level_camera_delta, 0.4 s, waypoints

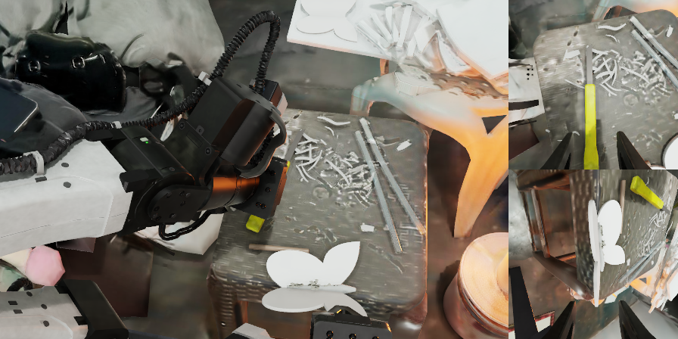R 39 508 116, 3 77 63, 14 -63 76, 40. L -36 514 316, 33 80 50, 89 -8 -45, 40. Camera 582, -8 84 53, 100 10 0

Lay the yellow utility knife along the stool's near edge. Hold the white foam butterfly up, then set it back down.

R501502502506499494499 L500500500500500500499
